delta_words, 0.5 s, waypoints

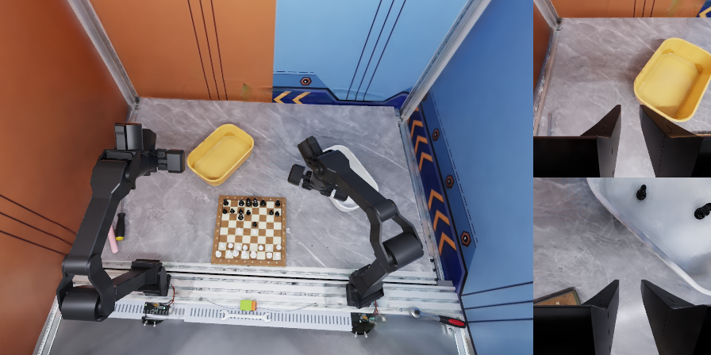R 177 838 412, 9 97 23, 93 0 -36, 21. L -303 705 447, 3 75 67, 100 0 -5, 17. Camera 940, 1 88 47, 100 -1 0

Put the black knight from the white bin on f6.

R right 146 down 22 away 36 ccw 39 tipright 1 open 1 L tipaway 0 open 1
